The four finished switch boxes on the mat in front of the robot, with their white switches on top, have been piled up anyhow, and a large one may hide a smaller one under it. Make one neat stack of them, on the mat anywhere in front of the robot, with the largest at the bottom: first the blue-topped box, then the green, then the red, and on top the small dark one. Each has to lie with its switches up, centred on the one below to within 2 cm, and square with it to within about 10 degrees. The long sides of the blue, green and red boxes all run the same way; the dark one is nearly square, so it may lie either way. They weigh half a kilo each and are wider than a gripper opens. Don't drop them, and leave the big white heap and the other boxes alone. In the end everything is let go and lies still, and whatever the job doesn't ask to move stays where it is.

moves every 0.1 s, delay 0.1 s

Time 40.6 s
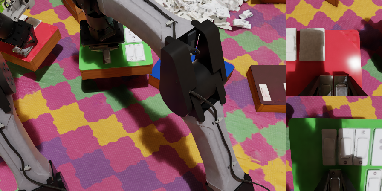C557 R480643378497596530599499511021 L421647391519588543592499461046

R547500499500518499490
R547498501501518500490
R546498503502518500490
R547500503502518499490
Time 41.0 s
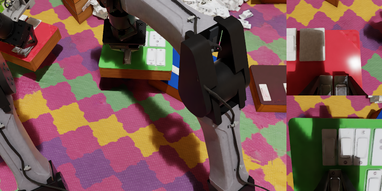C557 R494642378504596528600498493021 L421647391519588543592499461046

R548502502501518499490
R546503501500518499490
R547504500500518498490
R548505500500518498490
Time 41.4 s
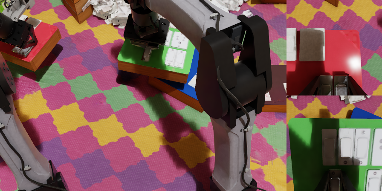C557 R509642380509595529597499474021 L421647391519588543592499461046

R547506499500518498490
R544511498500517498490
R538515498500514498490
R531517498500512499490
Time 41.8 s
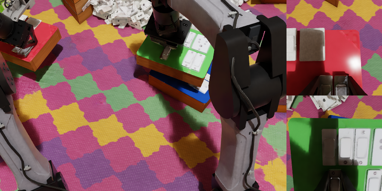C557 R523643381514595528590499457021 L421647391519588543592499461046

R525515498499509499490
R519512499500507499490
R512511498500505499490
R507513497499503499490
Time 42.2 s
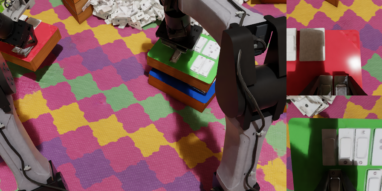C557 R529647382517595527586499449021 L421647391519588543592499461046

R505514496
R505514496
R506515495
R506515495498501498490
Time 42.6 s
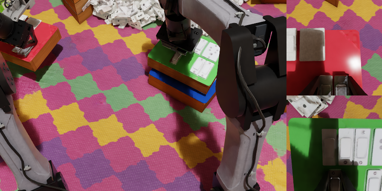C557 R530649382516595528586500448021 L421647391519588543592499461046

R506515495498501498490
R506511495498501498490
R506508496498501498490
R506506496498501498490
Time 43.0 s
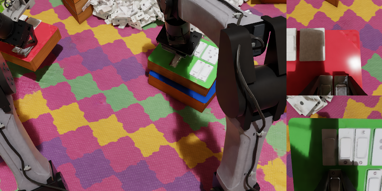C557 R530652382516595528586500448021 L421647391519588543592499461046

R506506495498501498490
R506507494497501498490
R506507494497501498490
R506506494497501498490
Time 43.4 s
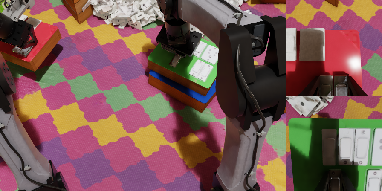C557 R530652382517594528586500448021 L421647391519588543592499461046

R505504495498501498490
R504503496
R503503496
R503503497
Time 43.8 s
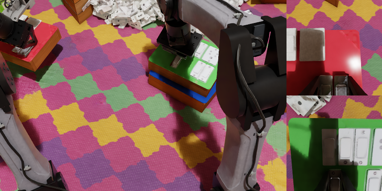C557 R530653382517594528585500448021 L421647391519588543592499461046

R503503497
R503503497
R503503497
R502503497
R502503497
R501503498
R501502499
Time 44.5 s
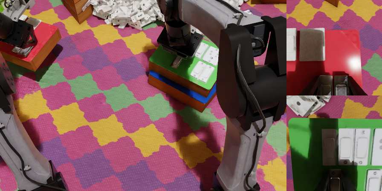C557 R531653382518594528585499447021 L421647391519588543592499461046

R500502499
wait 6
R500502500499500500514 L514497498500501500490
R500503500499500500508 L528493495
R500493499499500501512 L539490492500502500490
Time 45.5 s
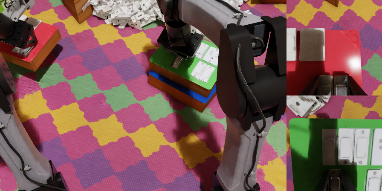C557 R532653382520594528585498447026 L422648391519588543592499462046

R496484498498499503500 L548485493
R495474498498499503500 L549484495502503499490
R494475500499499504500 L532489497
R504478497500496504513 L529492496
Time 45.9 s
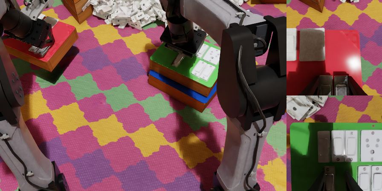C557 R534649382522594527584496446033 L437643388522588542590498457046

R517483491499493505513 L531493496
R527482489500490505506 L537492493500499501490
R517488490499490505500 L532492496
R513496491499487506500 L533490496
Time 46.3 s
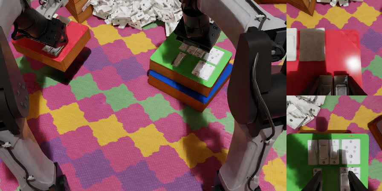C557 R544642380524593529584495446046 L447641387522588542590498456046

R513503491498485507500 L532491496501499501490
R519506489498483507500 L536492494
R512500498502486508500 L529493496
R510498502504485508500 L530493496501500501490
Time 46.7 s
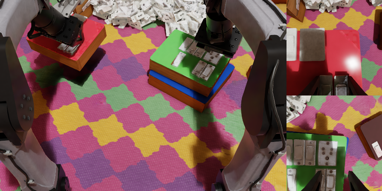C557 R556643374524594526587491452046 L459638385523588542589498455046

R511500504505484508500 L530493496
R517503501504482509500 L535493494
R512501504504485508500 L528494495
R511500506506484508500 L530493495501499501490
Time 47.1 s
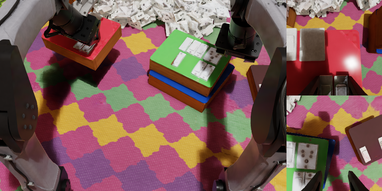C557 R567643371521594526590491458046 L471636383524588542588498453046

R512501507506482508500 L530492496
R518503504507482508500 L534491495501498502490
R512500507507485507500 L527491497
R510501509508483507500 L529488498
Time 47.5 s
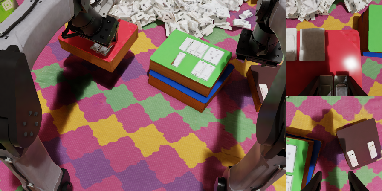C557 R578645367519595526593492465046 L482635381526588540587497451046

R513501510508482507500 L529485500503498502490
R520503508508481507500 L534482500504498503490
R514502509508484507500 L527484501503498502490
R512506511508483507500 L529487500502498502490
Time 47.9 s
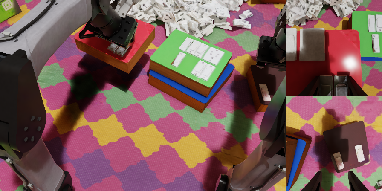C557 R589645364516595528596492472046 L494632379528587541586497449046

R513510512508482507500 L529492500501497504490
R520514511508481508500 L534493500500497505490
R515515512507484508500 L527498502500497504490
R513520514507483508500 L528503502499498504490
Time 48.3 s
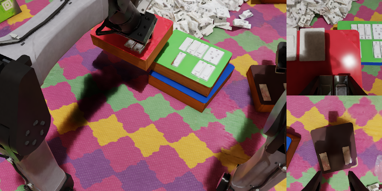C557 R599647361513594530598493479046 L506626376530585543585497447046

R514520516508483507500 L528506502499497505490
R520523516509482506500 L535504503499497506490
R515518517509486506500 L529503504500497505490
R505521521510487506500 L531503502500497505490
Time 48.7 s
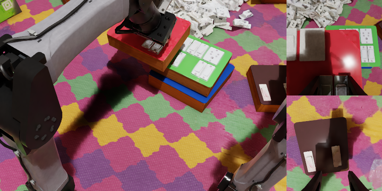C557 R608654358509595529599495487046 L517625375531586541584496446046

R497524525510488505500 L530504502500496506490
R495532524510490506500 L535505503501497506490
R492530521509492507500 L527507503501497506490
R492520521509493507500 L527510501501497506490
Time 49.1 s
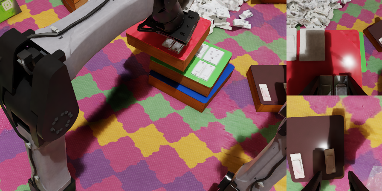C557 R610660358508595531600494493046 L529624373533585541583495444046

R493508522510494506500 L524512503501496507490
R493504522509494506500 L524512505501496507490
R491505520508494507500 L524512504501497507490
R490506519508494507500 L517512504501497507490
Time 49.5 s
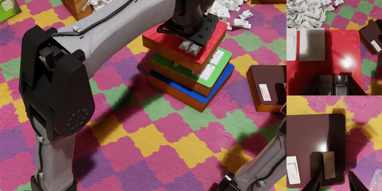C557 R611663359508595532600494494046 L538624372533585540582494443046

R491504517508495507500 L510514505502496507490
R492500515507496505500 L505517506502496507490
R493497511506497504500 L503519508502496507490
R494497508504498503500 L504521508502497507490
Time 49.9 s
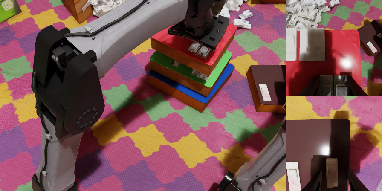C557 R610664362503593536600498497046 L543625371533586539582494443046

R496498505502499502500 L505522508502497507490
R497499503 L507523508503497506490
L507523508503497506490
L506522509503497506490
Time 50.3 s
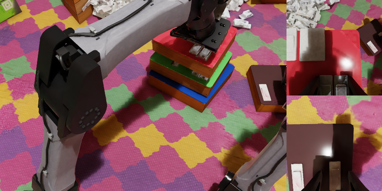C557 R609664363500592538600501498046 L544626370533586539582494444046

L504521510503497506490
L503520511503497506490
L503519511503497506490
L502519511504497506490
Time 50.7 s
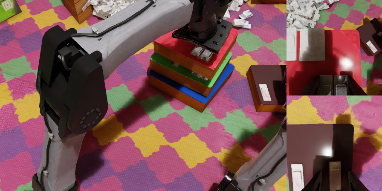C557 R609664363500592538600501498046 L544627370532586539582494444046

L502518511504497506490
L502515510503498505490
L500509507502498504490
L498503504502499502490
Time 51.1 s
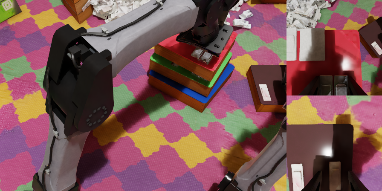C557 R609664363500592538600501498046 L545632372528587540583498445046

L498497502
L499495501
L499496499
L499497498
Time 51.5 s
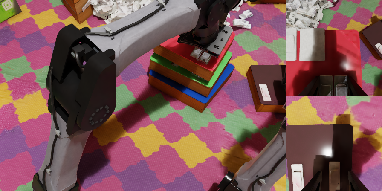C557 R609664363500592539600500498046 L545633373527587542584501446046

L499497498
L499497498
L499497498
L499497498
L499497498
L500496499
L500496499
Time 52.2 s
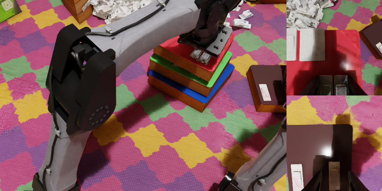C557 R609664363501592538600500497046 L545633373526587542584501446046

L500495499
L500496499
R500503500 L502502499
R499505501 L503508500
R499507502501499501500 L504512500501500498490
R499507503 L504511501
R500507503 L505507502502499497490
R500505503 L506499504502499496490
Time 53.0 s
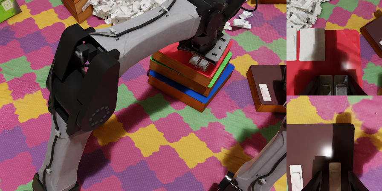C557 R609665363500593537600501498046 L545639372525588540584501445046

R500507503 L505498504502499496490
R500509502 L503500503502499497490
R499512502 L502502502
R498512501 L501503502
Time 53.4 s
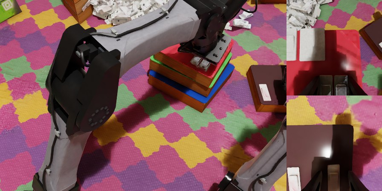C557 R609666364501593538600500498046 L546639372527587542583500445046

R497511499 L501503502
R495510498 L501503502
R495510497 L501503502
R494510497 L501503501
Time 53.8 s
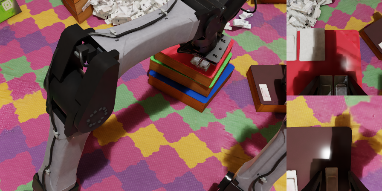C557 R610666365501592539600500497046 L546639372528586542584500445046

R494509497 L501503501
R495507498 L501503501
R495507497 L501503501
R495507496 L500503500
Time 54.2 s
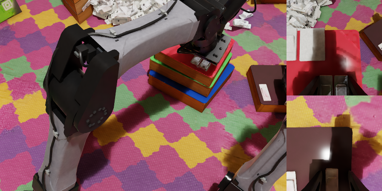C557 R610667365501592540600499498046 L546639373528586543584500446046

R495507495 L500502500
R495507495 L500503500
R495508495 L500502500
R495507494498500502500 L500502500
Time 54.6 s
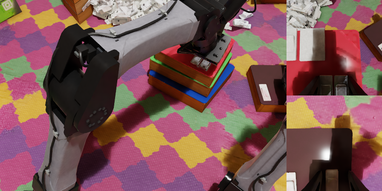C557 R610667366501591541600499498046 L546639373528586543584499446046

R495507494498500502500 L500502500
R495507494498500502500 L500502500
R495507494498500502500 L500502500
R495507494498500502460 L500503500499500501514
R495507494498500502460 L500503500499500501508
R496507494497500501477 L500488500499500501512
R498507493496500501480 L498476496497501502500
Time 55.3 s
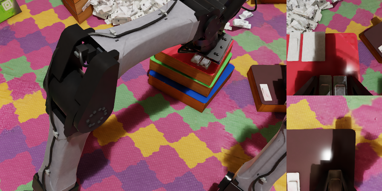C557 R609667366500591542600501498021 L547638374529584545584500446056

R498507493496500501480 L483473493496501503515
R498507493496500501480 L465485489492501507513
R498507493496500501490 L452500484489501511507
R497507493497500501490 L444505485489501510500
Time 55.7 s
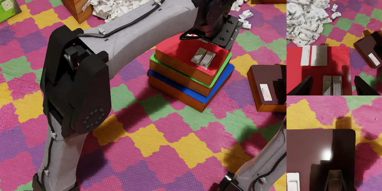C557 R609667366500591542600501498021 L547625376534580550584498447071

R497507494497500501490 L440509485489502509500
R497507494497501501490 L439515482488503508500
R497502494497500501490 L443519481488505507500
R497496494497500501490 L447521480488506507500
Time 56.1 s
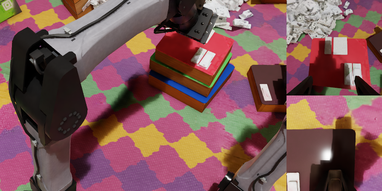C557 R609667366500591542600501498021 L531621377528581552587501450071

R497491494 L450519481488506505500
R498486495 L452517482489506504500
R498481495 L452516482489506503500
R498477495 L454516482489506503500
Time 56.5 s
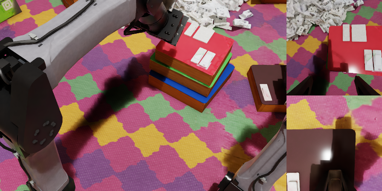C557 R609667366500591542600501498021 L515622376525583550587503451071

R498477495 L469516482489507502500
R499477497 L474517481489507502500
R500478498 L476519479488507502500
R500478500 L474519479488506502500
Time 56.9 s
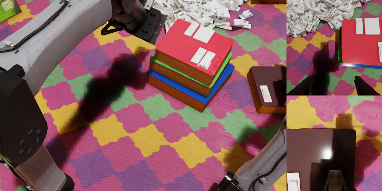C557 R609667365500592539600501498021 L504622376524583550587505451071

R500477500 L475517480488506501500
R500477500 L480517479488506501500
R501478502 L487518478488506500500
R502480505504500498490 L489519477487506500500
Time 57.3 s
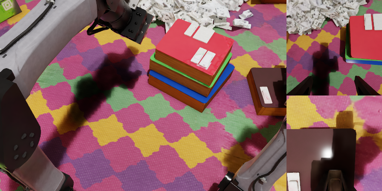C557 R608666363498594535600502498021 L497621377523583551587506451071

R504481508505500497490 L490519477487506500500
R506482510507500497490 L489518478487505500500
R507484512507500496490 L488519477487505500500
R507488512507500497490 L488519476487505500500
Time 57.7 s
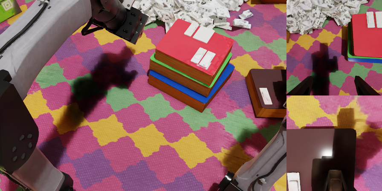C557 R607664361497594533600504498021 L494621377524583551586506450071

R506492510506500498490 L489519476487505500500
R504497509505500499490 L493519476487505500500
R503498507504500499490 L496519476487505500500
R502499506 L497519476486504500500
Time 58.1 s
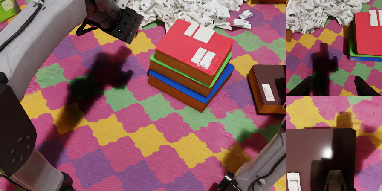C557 R608662363499593536600501498021 L492621377523583551586506450071

R501500503 L497519476487504500500
L498519476487504500500
L497519477487504500500
R499502499 L498517479488504500500
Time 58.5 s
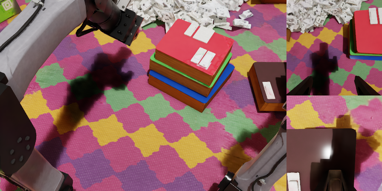C557 R609661364500592539600501498021 L492622375524584549586505449071

R499502499 L498512483490503500500
R499502499 L499509487492502500500
R499502499 L499506491495501500500
R499502499 L499504496
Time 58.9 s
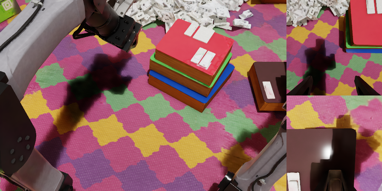C557 R609661364500592539600501498021 L491625371526587541584501446071

R499502499 L499502499
R499502499
R499502499
R499502499
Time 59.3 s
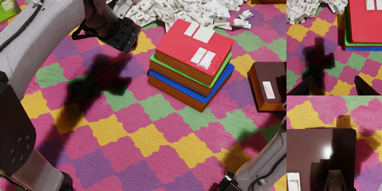C557 R609661364500592539600501498021 L491626370526588539584499446071

R499502499
R499502499
R499502499
R499501499
R499501499
R498487499
R497472499
R493448500499501500490
R489427502500502499490
R481416503501505499490
R473418499499507500490
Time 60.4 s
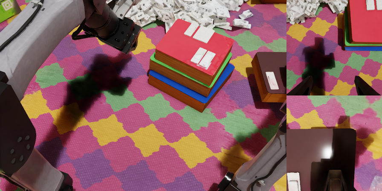C557 R607648367500592540600501497021 L491626370526588539584499446071

R462430496496510502490
R456441494493512503490
R449452494492516502490
R445457495493519501490
